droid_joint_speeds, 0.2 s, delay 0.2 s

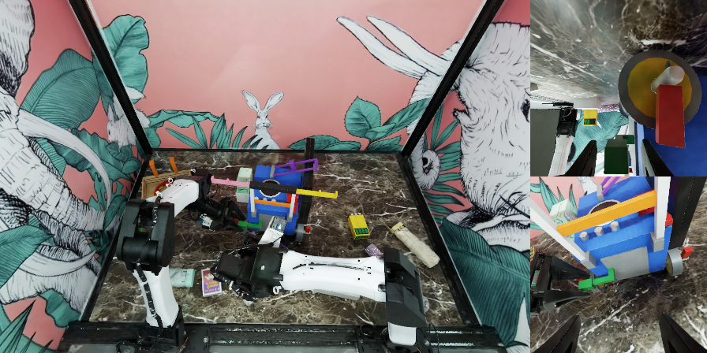R joints 79 109 91 -60 56 96, 220 53 186, 83 -7 -56, -26 -92 -28, 71. L joints -10 109 74 -55 50 -88, 323 134 94, -11 -76 -64, 99 -14 0, 40. Camera -122 55 888, 63 0 -77, 0 -100 1

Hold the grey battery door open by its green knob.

[0.01, 0.16, 0.18, -0.24, -0.07, -0.09, 0.24, 0.00, 0.00, 0.00, 0.00, 0.00, 0.00, 0.58]
